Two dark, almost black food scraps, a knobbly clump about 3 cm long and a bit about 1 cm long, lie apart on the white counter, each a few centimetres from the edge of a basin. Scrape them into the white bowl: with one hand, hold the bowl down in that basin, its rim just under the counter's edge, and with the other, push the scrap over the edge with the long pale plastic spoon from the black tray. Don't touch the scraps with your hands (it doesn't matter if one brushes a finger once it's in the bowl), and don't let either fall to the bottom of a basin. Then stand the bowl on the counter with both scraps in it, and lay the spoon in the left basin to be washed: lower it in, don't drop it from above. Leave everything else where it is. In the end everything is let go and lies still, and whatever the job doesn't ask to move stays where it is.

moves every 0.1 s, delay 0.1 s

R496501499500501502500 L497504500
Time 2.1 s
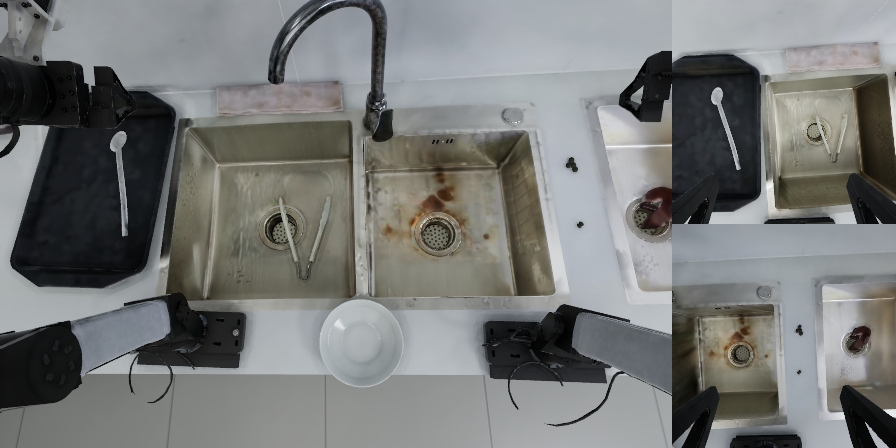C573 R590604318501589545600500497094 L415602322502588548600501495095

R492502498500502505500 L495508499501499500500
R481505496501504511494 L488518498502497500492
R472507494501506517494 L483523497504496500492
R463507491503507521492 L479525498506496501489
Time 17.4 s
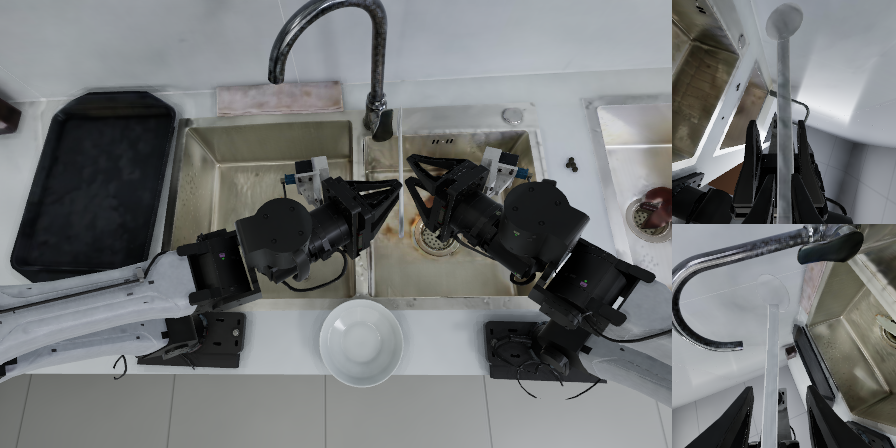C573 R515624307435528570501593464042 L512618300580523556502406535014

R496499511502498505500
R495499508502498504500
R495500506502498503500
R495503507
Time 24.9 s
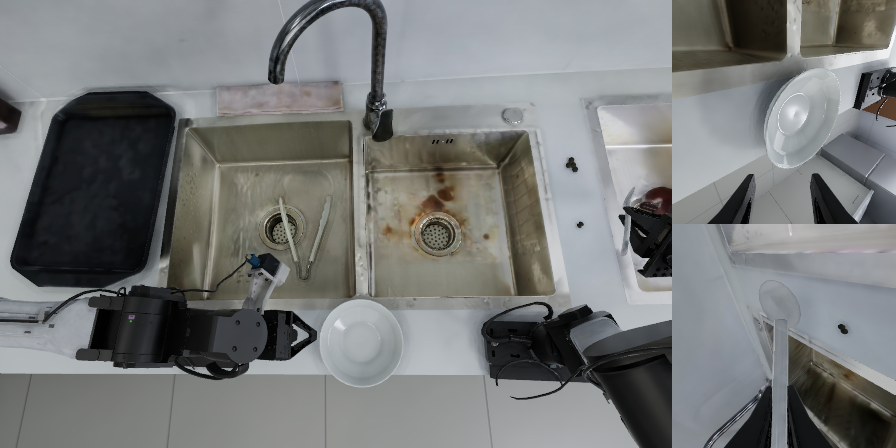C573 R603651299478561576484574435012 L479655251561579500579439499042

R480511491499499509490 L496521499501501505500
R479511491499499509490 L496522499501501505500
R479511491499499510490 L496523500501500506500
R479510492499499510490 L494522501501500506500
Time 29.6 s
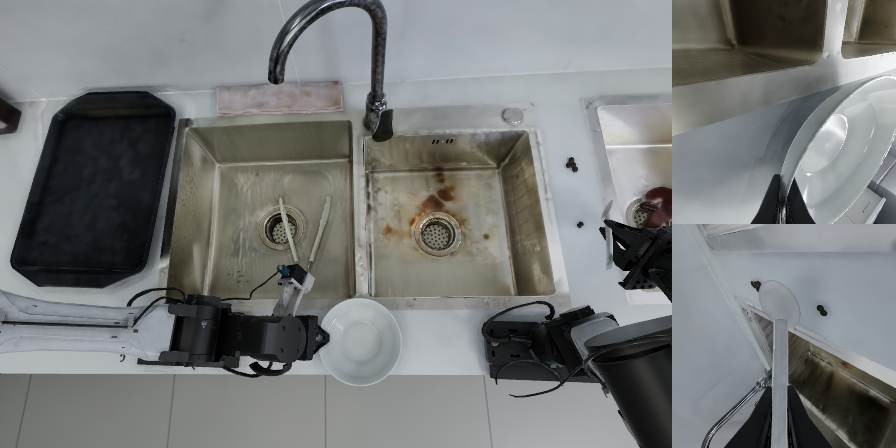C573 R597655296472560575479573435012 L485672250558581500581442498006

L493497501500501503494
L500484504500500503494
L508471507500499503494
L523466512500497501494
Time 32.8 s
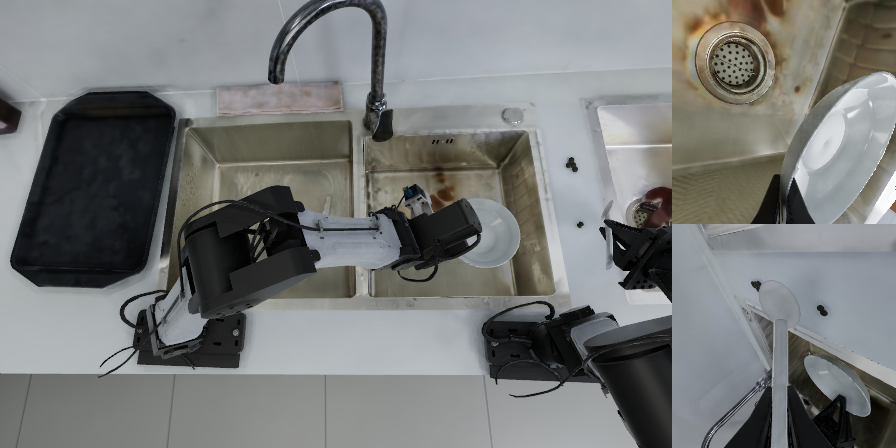C573 R597655296473560575479573435012 L545685296551584519579445529006

L518505515
L514506513
L509507511
L506506510
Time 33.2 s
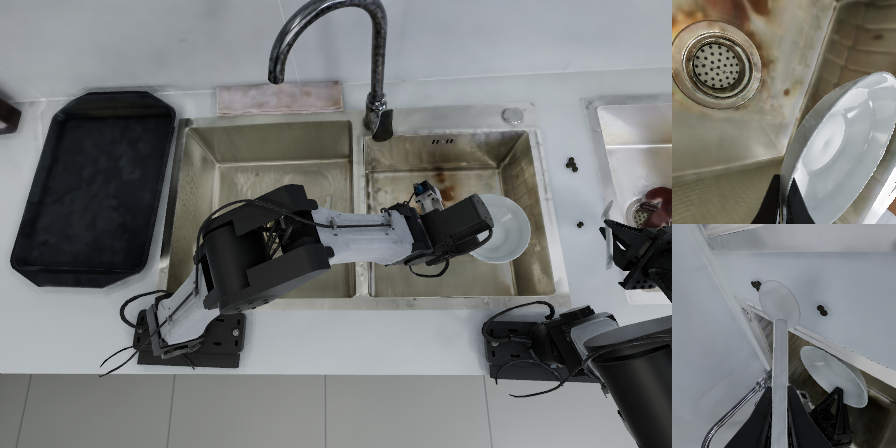C573 R597655296473560575479573435012 L550685299552583520578444529006

L506505510500498501495
L508504511
L508504511
L504504510
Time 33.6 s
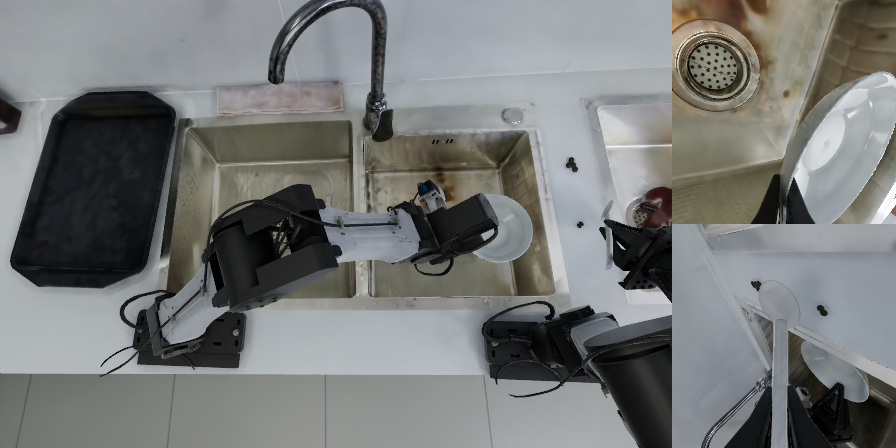C573 R597655296473560575479573435012 L553687299551584520579445529006

L499505508500498501495
L499504507
L499504507
L500503508
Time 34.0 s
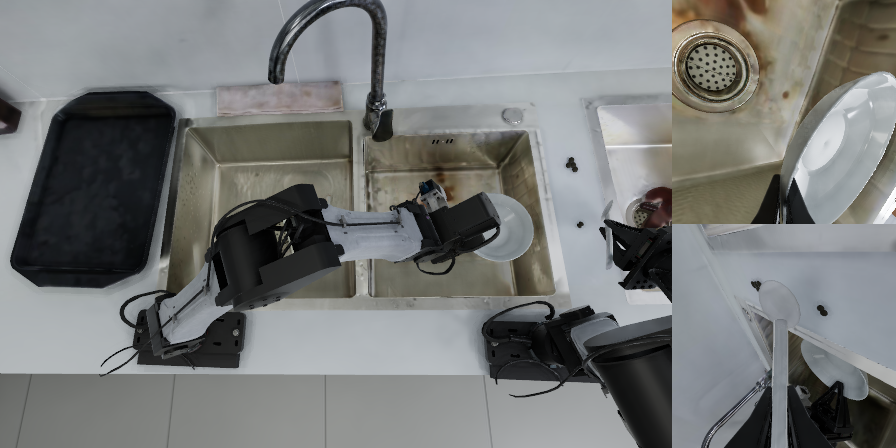C573 R597655296473560575479573435012 L553687300550584519579446529006

L501503508
L501503508
L501502508
L501502508
L501502508
L501502508
L501502508
L501502507
L502501505
L502500502
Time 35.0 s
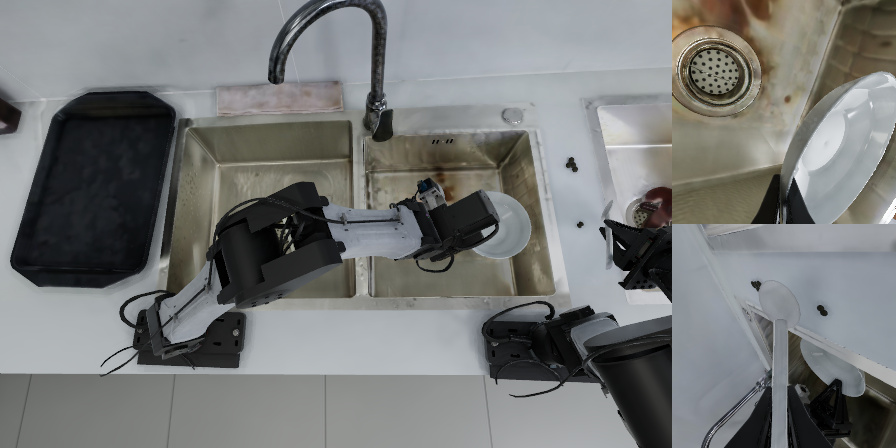C573 R597655296473560575479573435012 L552688301550585520579447530006

L503499501
L502498500
L502498500
L502499500
L502499500
L502499500
L502498500
L502498500
L502499500
R499501499 L503498501
R498503497499501501490 L504497501
R497506495499503502490 L505496502
R496508493499504502490 L505496502501500498495
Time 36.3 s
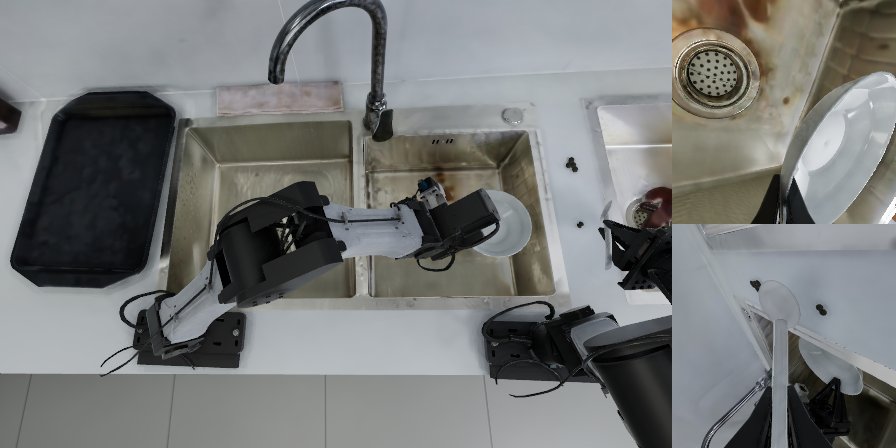C573 R597656295472560575478572434012 L553688302550584520579446530006

R496508492499505502490 L504497502
R497507493499505502490 L503497502501500498495
R498505495499504501490 L504497502
R498505495499504502490 L505496502
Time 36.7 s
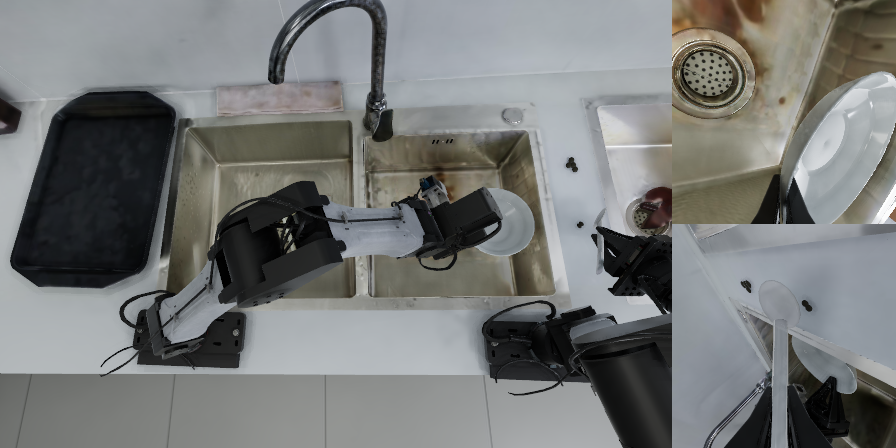C573 R595658293474560576474571435012 L554687302551584521578445530006

R499506495499504502490 L506495503501500497495
R499506494499504503490 L506495503501500497495
R499506495499504502490 L506495503501500497495
R498505495499503502490 L506495503501500497495
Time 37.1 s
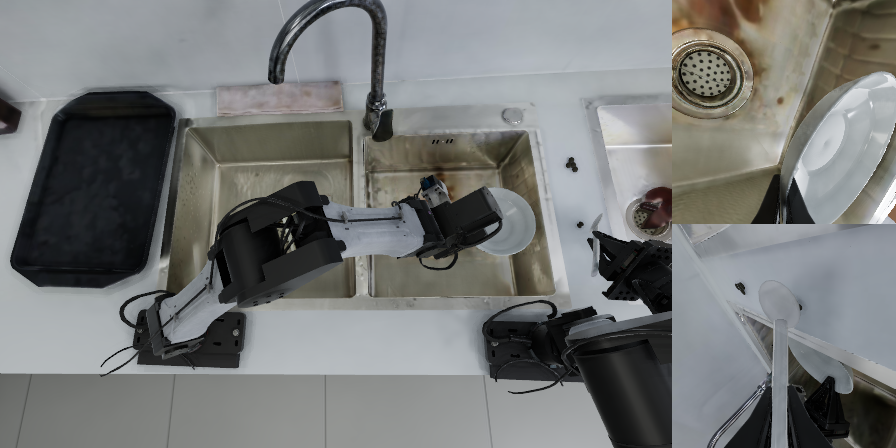C573 R594660292476560576470570435012 L554687302551583521578445530006

R498504497 L506495503501500497495
R500502498 L506495503501500497495
L505496503501500497495
L505496502501500497495
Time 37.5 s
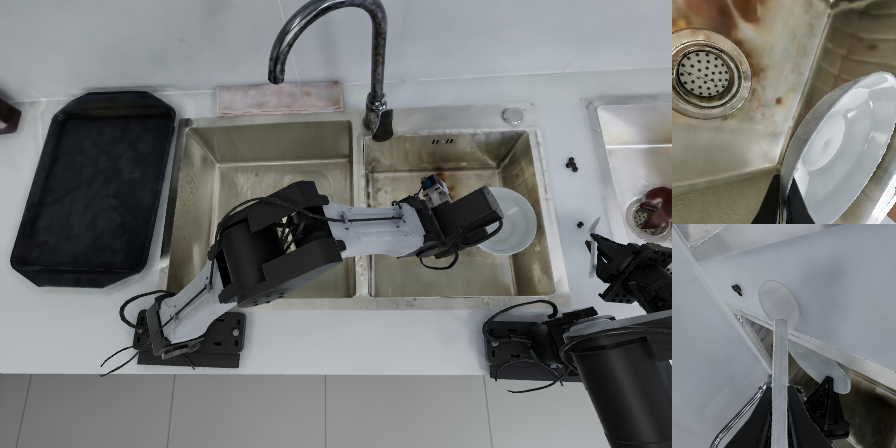C573 R594661291476560576468570436012 L554686302551583521578444530006

L504497502
L504497502
L504497502
L503498501
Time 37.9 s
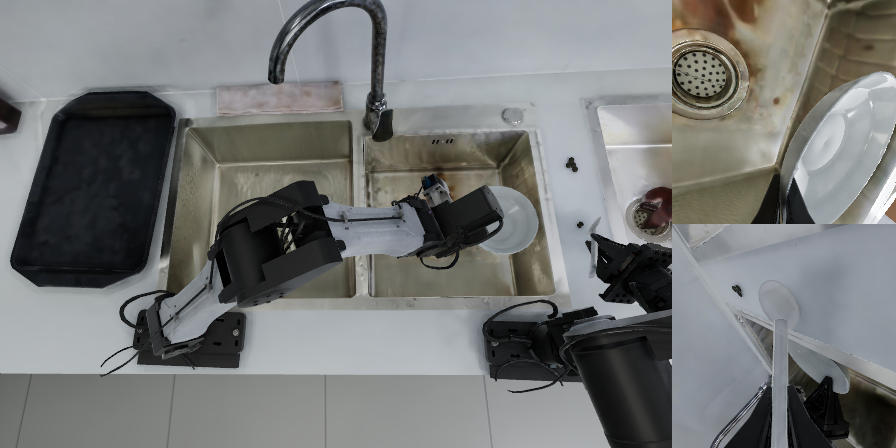C573 R594661291476560577468570436012 L555686303552583521577444530006

L503498501
L503498501
L503498501
L503498501
L502498501
hold
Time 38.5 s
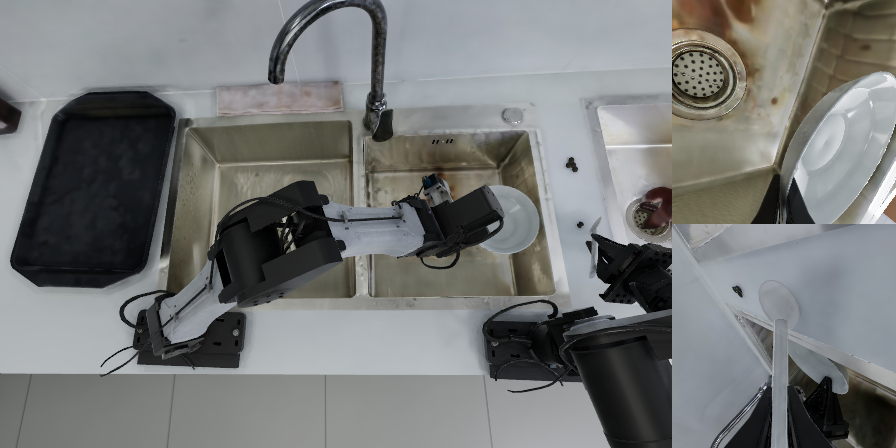C573 R594661291477560577468570436012 L555685303553582522577443530006

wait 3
R495502500499499501490
R491504500499498502490
R479503505499490501490
R469503509499482501490
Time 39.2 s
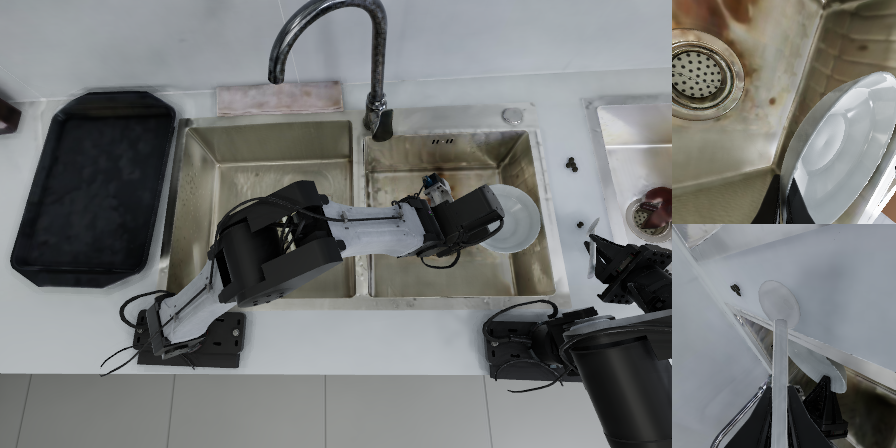C573 R593661291475560576468570436012 L556685303553582522576442530006

R460503509499476501490
R460503507498476501490
R462502504498477501490
R465502502498479501490
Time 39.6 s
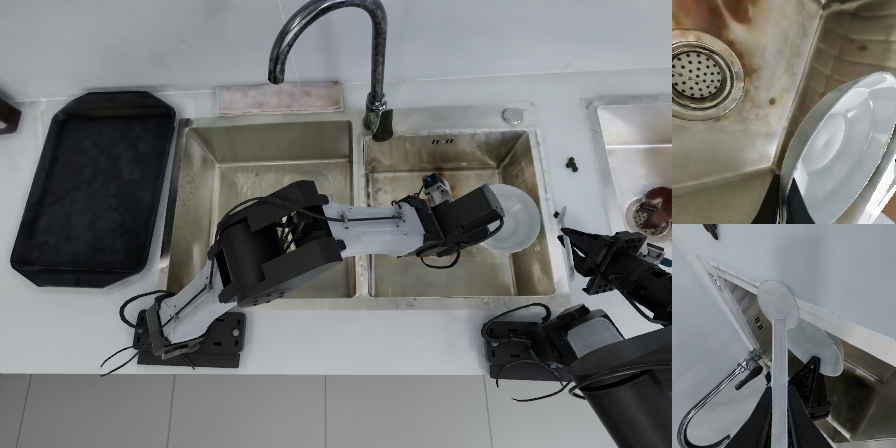C573 R581661294457559568486570430012 L556685303554582522576442530006

R473502500498484501490
R485494502503489494490
R496485507509493488490
R502479508513496484490
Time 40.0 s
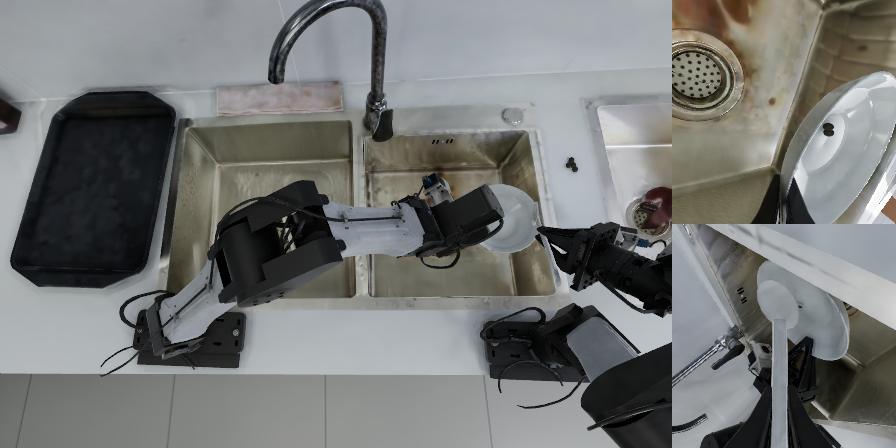C573 R573661294447560560500571430013 L556685303554581522576442529006

R503478508514497484490
R502484506509498489490
R501490504505499494490
R501495503
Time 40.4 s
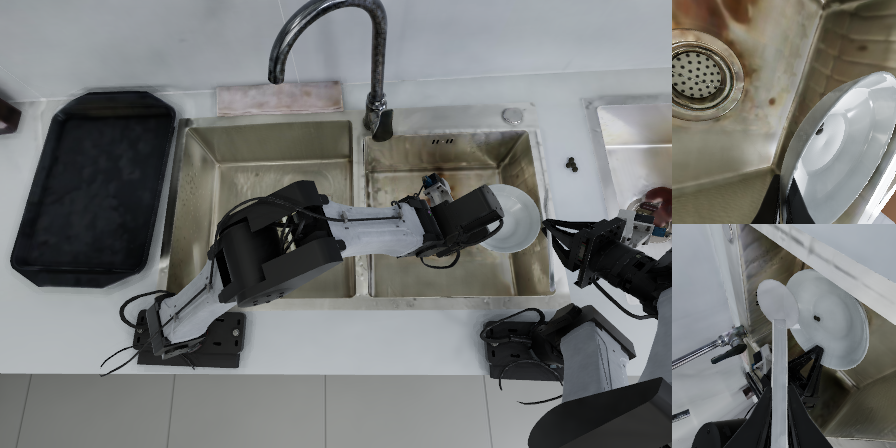C573 R574656296454559566514579440013 L555685303554581522576442529006

R502496503
R501496503
R501497503
R502496503
R502496503
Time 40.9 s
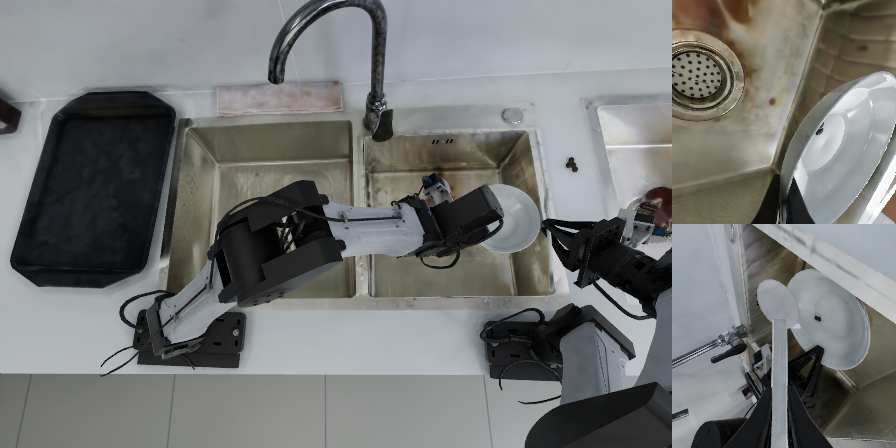C573 R574656296454559566514579440012 L555685303554581522576442529006

R501496503
R502496503
R502496503
R502496503
R502496503
R508494509501501499490 L497501506
R515491514500502500490 L494501512
R525487524500505500490 L491502523
R534483532501506499490 L489502531
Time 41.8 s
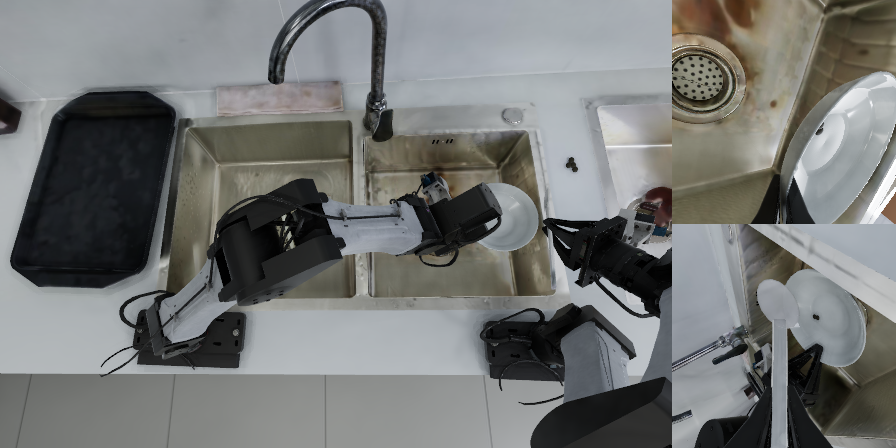C573 R575655296453559565511577438012 L554686305553582522576442530006

R537482534502507497490 L490501532
R539483536503508497490 L493502532
R540486536502509498490 L498503530500503500495
R539489536502508499490 L502504528500504500495
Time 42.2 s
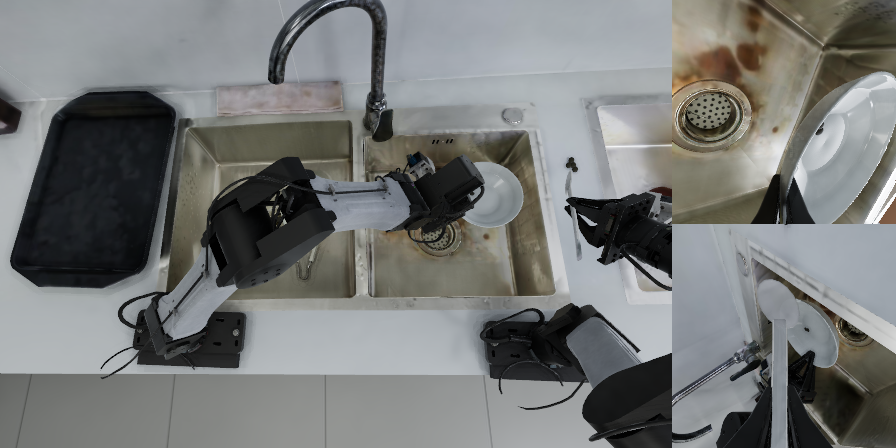C573 R584653305456560567505576435012 L549686317552582524575442532006

R535495533501508500490 L507505523499504500495
R530499529501508501490 L507505516499504501495
R525502525500507501490 L508505511498504502495
R522501522500506501490 L507505507498504502495
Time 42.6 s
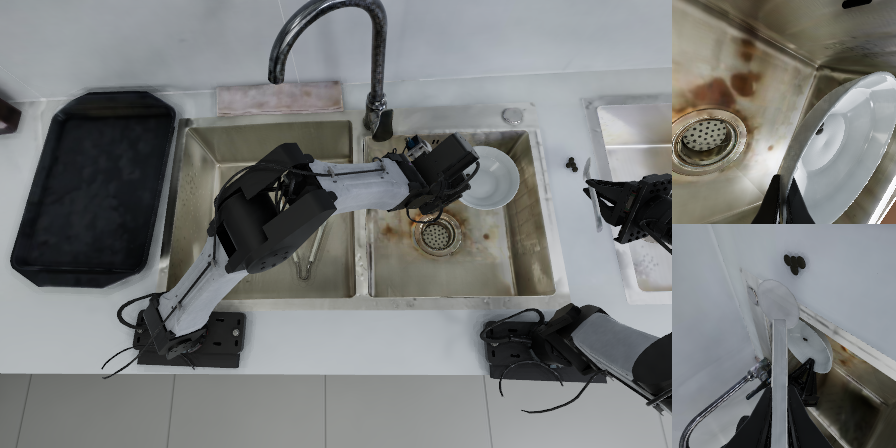C573 R593654313459561568496574432012 L549687325552582525575442532006

R520498521501505500490 L507504505498504501495
R516496518502504499490 L504505504498503501495
R513497515502503499490 L504505504498503501495
R512498514501502499490 L505504503498503501495
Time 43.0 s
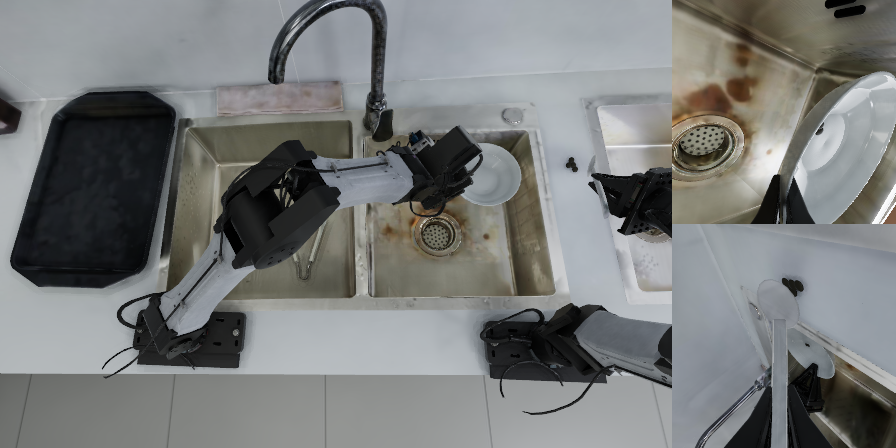C573 R596656316460561568490572431012 L550687328551583523576444532006

R512500514501502499490 L506503503498503501495
R512500514501502499490 L506503503498503501495
R510500513501502499490 L506503503
R509497512502502498490 L504504502
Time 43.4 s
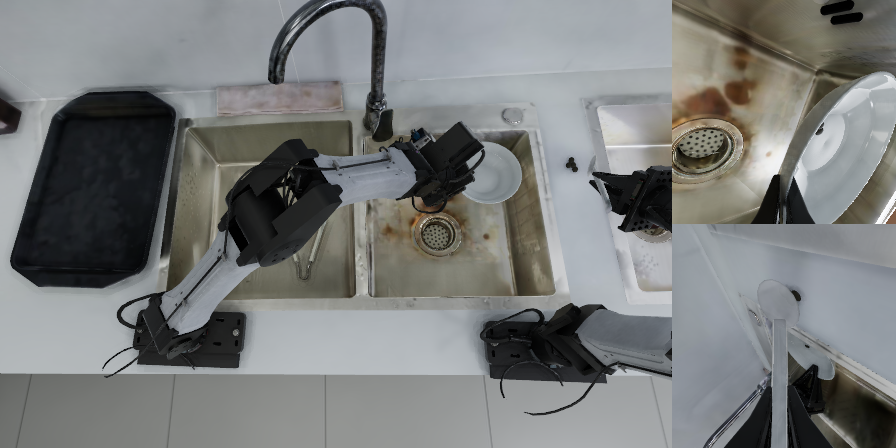C573 R598658318460561568487570429012 L551688329551583522577445531006

R508495511503501497490 L503504500
R507494510503501497490 L503503499
R506494509503500497490 L504503499
R506494508502500497490 L504502499
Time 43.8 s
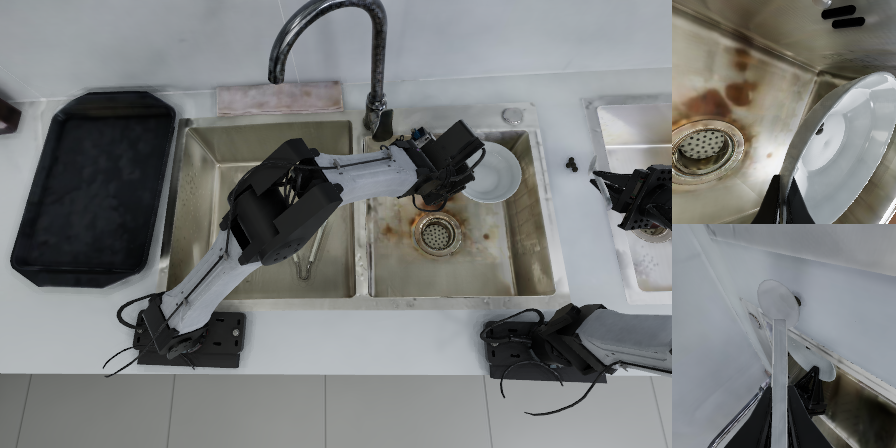C573 R599658318460561568486569429012 L551688329550584521578445532006

R505494508502500497490 L505502500
R505494508502500497490 L504502500
R505494508502500497490 L504502500
R505494508503500497490 L504501499
R505494508503500497490 L504502499
R505494508503500497490 L504502500
R505494508503500497490 L504502500
R505494508503500497490 L504501499
R505495507502500498490 L504501500
R504495506 L504501500
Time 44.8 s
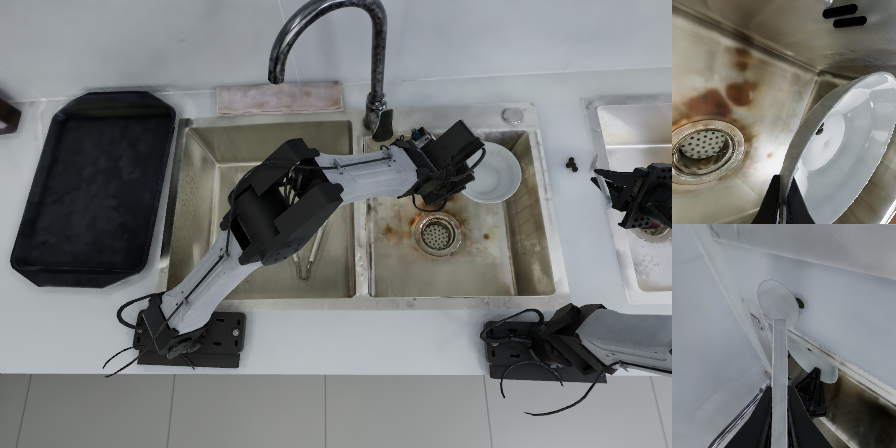C573 R599658319461561569487570430012 L551688329550584521578446532006

R503497503 L504502499
L504501500
L504501500
L504502500
R500502500 L505502500
R500504499499500501490 L505503500
R499508498498500502490 L507502500
R498511497497500503490 L507502500500502499495
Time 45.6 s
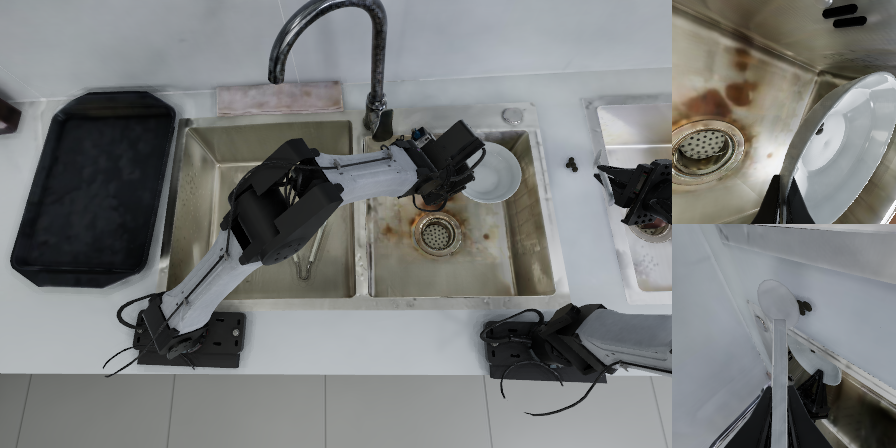C573 R600657320462561569487571431012 L551688329550584521578446532006

R498510497497500503490 L507501500
R499509497497501503490 L508499501500502498495
R499508497498501502490 L510497501501502497495
R499507497 L511495502501502497495
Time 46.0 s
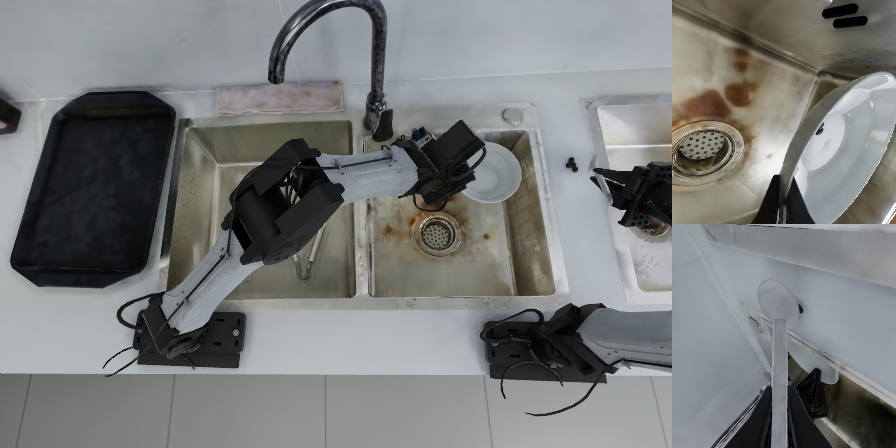C573 R600659320460562568485569429012 L552689329550584521578446532006

R499506497 L512494502501502497495
R498505496 L512493502501502496495
R498506496 L510493501501502497495
R498506496 L508496500501502498495
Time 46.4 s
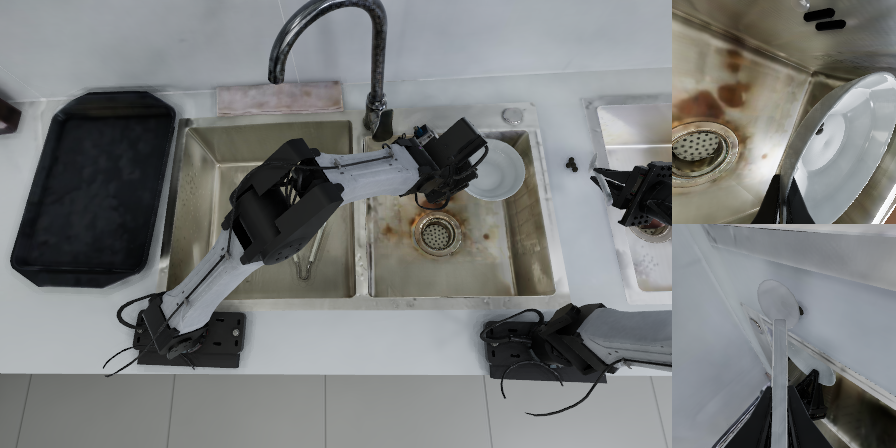C573 R600659320460562568486569429012 L553687330551583522577444531006

R497506496 L508496500501502498495
R497506496 L508496500501502498495
R497506496 L508496500501502498495
R497506496498500502490 L508496500501502498495
R497506496498500502490 L507497500
R497505496 L504499500
R497504496 L502501500
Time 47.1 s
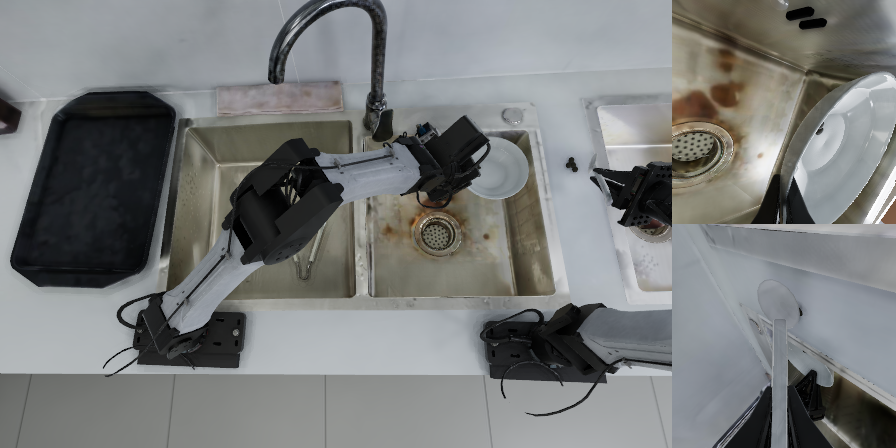C573 R600660320460562568485569429012 L554686331553582522576443530006

R497504496
R498504496
R497504496
R497504496
R497504496
R497504496
R497504496
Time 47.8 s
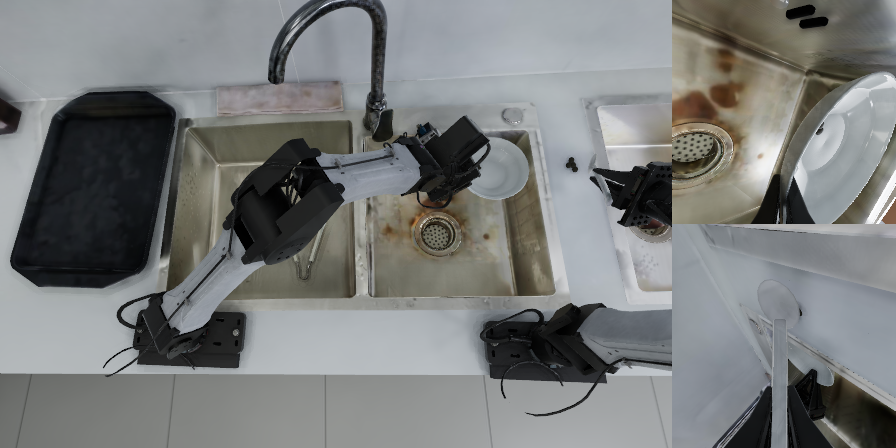C573 R600660320460562568485569429012 L554686331553582522576443530006

R497504496
R497504496
R494505495498500502490
R492507494497499503490
R492507494497499503490
R495504496
R496503498499499501490
R496502498
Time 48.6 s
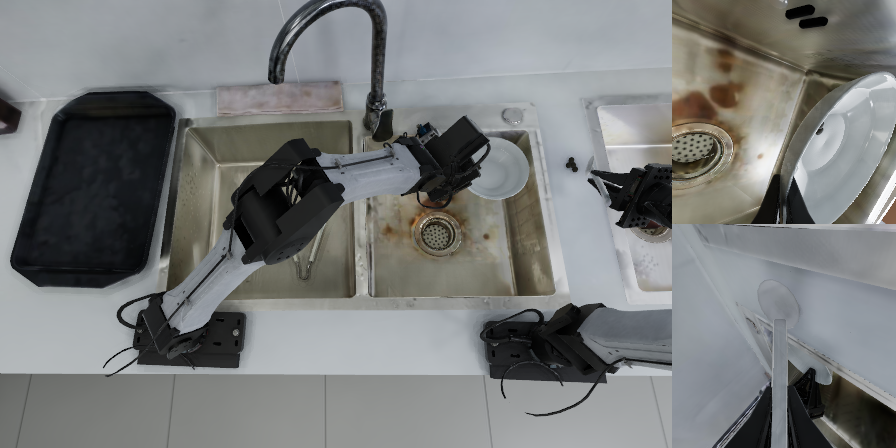C573 R599660320459562567484568428012 L554686331553582522576443530006

R496502498
R496502498
R496502498
R496502498
R496502498
R497502498
R498501498
R498501498
R498501498
R498501499
R498501499
R499501499
R498501499
R498501499
R498501499
R498501498
R495502499
R492502499499498501490
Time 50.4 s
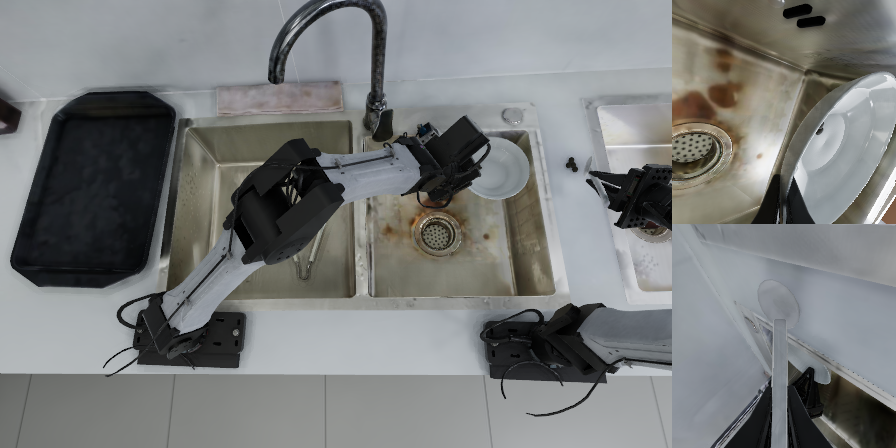C573 R599661319459562567485568428012 L554686331553582522576442529006

R482502502499494501490
R474502504498491501490
R468502505498488501490
R467502504498488501490
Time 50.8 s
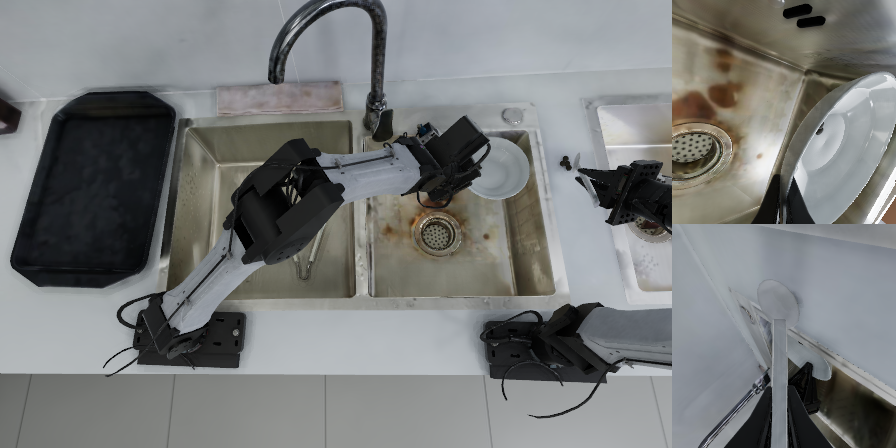C573 R593661321454561564491568428012 L554686331553582522576442529006

R468502503498488501490
R468502502498489501490
R468502501498489501490
R469502500498489500490
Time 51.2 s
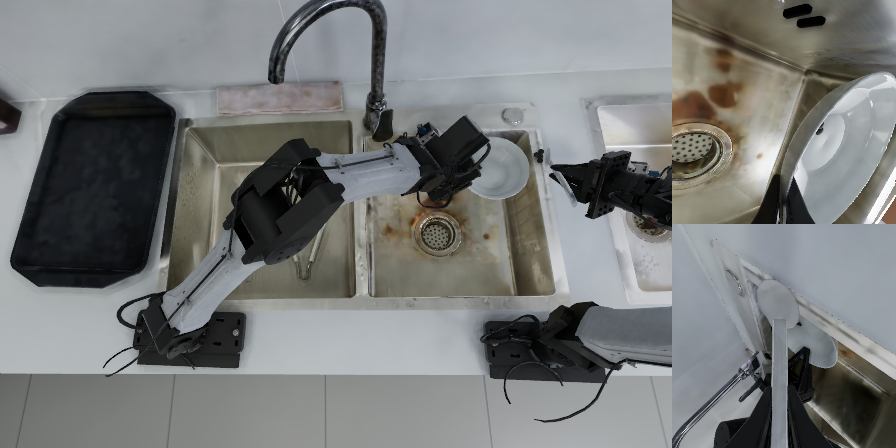C573 R582661322444561556502568427013 L554686331553582522576442529006

R479502499498493500490
R483493499501495499490
R491483503505497497490
R495475505509498495490
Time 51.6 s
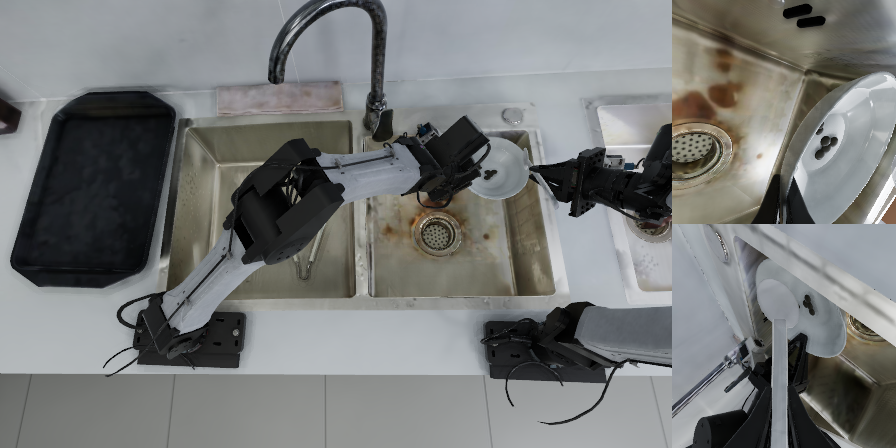C573 R574661322439562550510568427013 L554686331553582522576442529006

R497471506511498495490
R501478505508500496490
R501487504504500498490
R501492503
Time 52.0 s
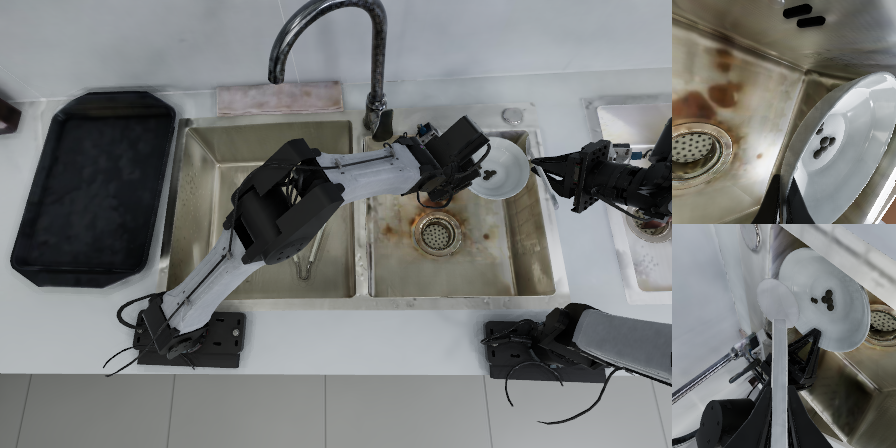C573 R573655323441560554514573433012 L554686331553582522576442529006

R502494503
R502493504
R503493504
R503493505
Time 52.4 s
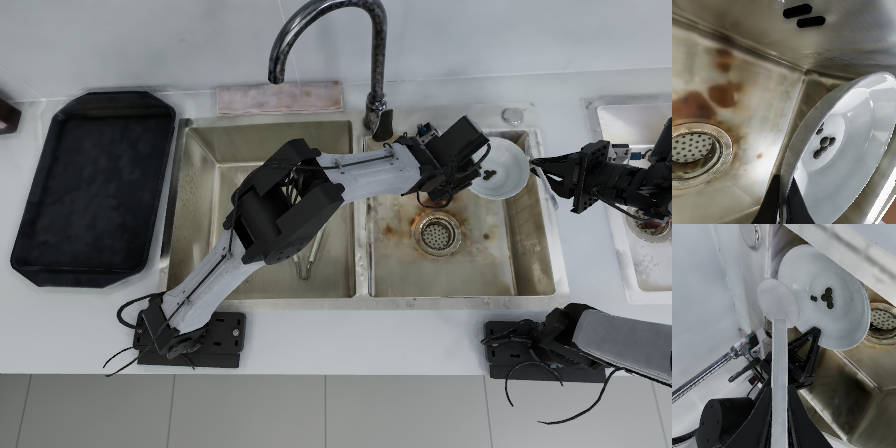C573 R572655322441560553514573433012 L554686331553582522576442529006

R503493505
R503493505
R503493505
R503493505
R503493505
R502493504
R502495503
R501497502
R501498501
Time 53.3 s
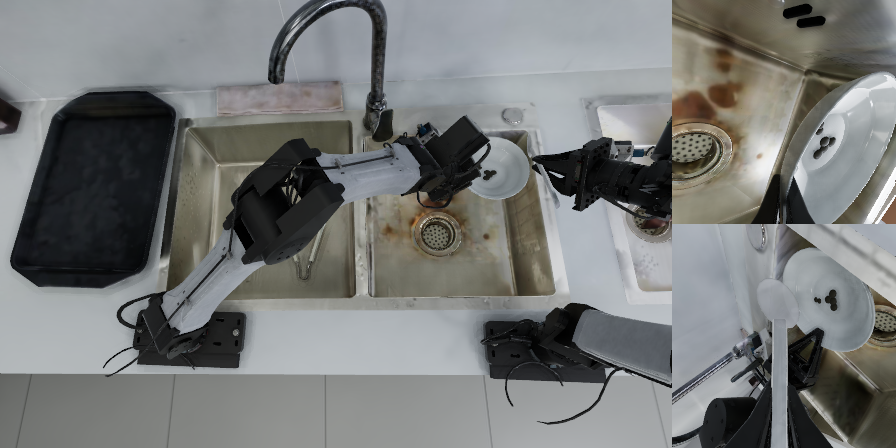C573 R573654323441560554515574434012 L554686331553582522576442529006

R501498501
R501498501
R501498501
R501498501
R501498501
R501498501
R501498501
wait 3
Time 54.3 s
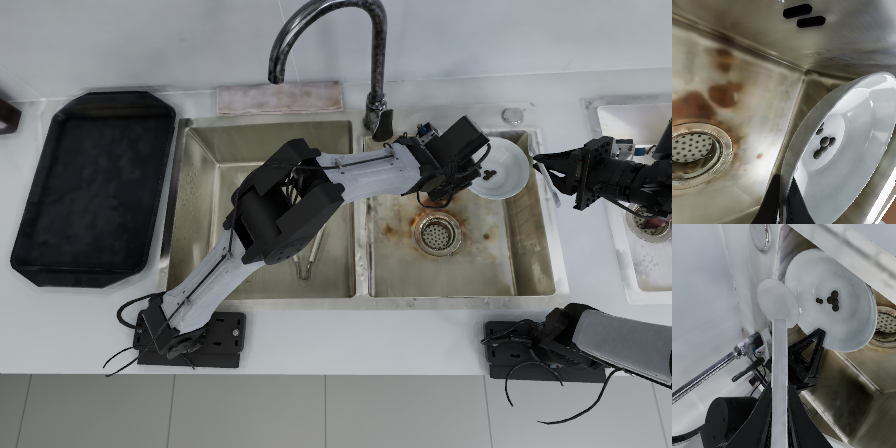C573 R573654323441560554515574435012 L554686331553582522576442529006

hold
R498498500 L497498495
R497497500 L494496491
R493493499501499499490 L487489480500502500495
R488490499501497498490 L482479469
R489491498501497498490 L487468472501503499495
R489491498500497498490 L496452473503503495495
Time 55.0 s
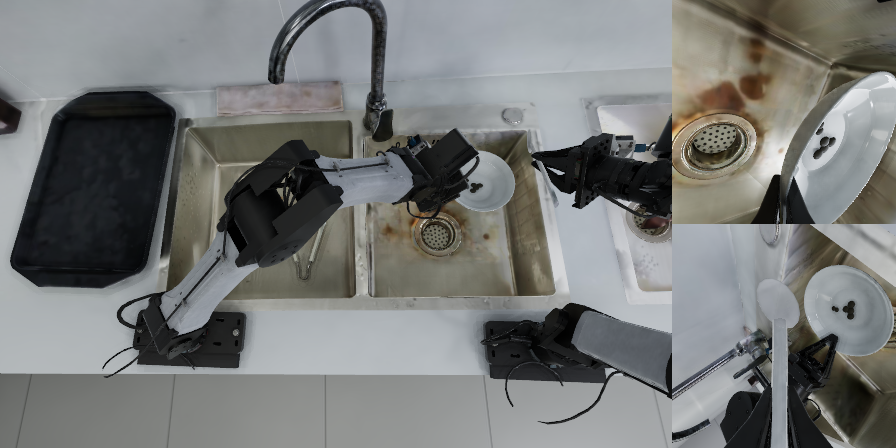C573 R571651323441559555517575437012 L548690324549585518580448530006

R489492497500498498490 L497447474504503494495
R486490497500497498490 L489452469503503497495
R490493498 L490465477
R489493498500498498490 L487470476
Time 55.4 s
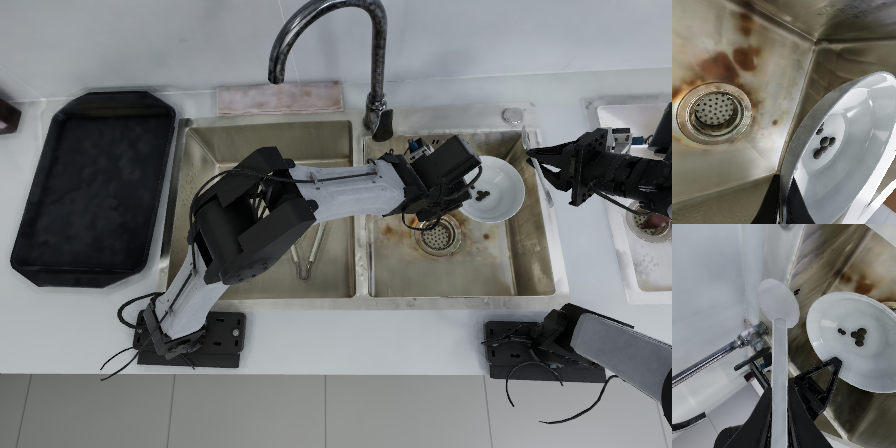C573 R567647323441560554521576439012 L547678316553583518579444525006

R486492497500497497490 L480474473501501501495
R481489495501496496490 L473473468
R476486494502496495490 L471470466501502501495
R473486493503495494490 L470469466501502500495
